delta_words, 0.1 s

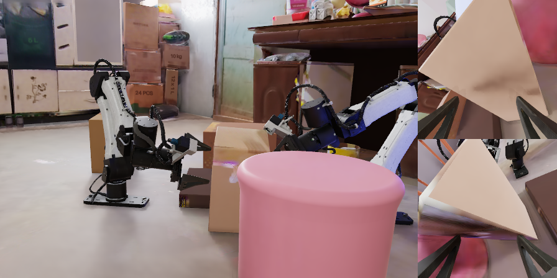R 168 252 919, -88 43 -21, 4 50 87, 94. L -2 259 923, 99 14 10, -4 75 -66, 94. Camera 439, 0 20 98, 100 -2 0

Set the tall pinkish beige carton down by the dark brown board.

R right 31 down 11 away 2 tipaway 0 L left 28 up 1 away 5 tipnear 4 cw 10 tipright 1 open 1
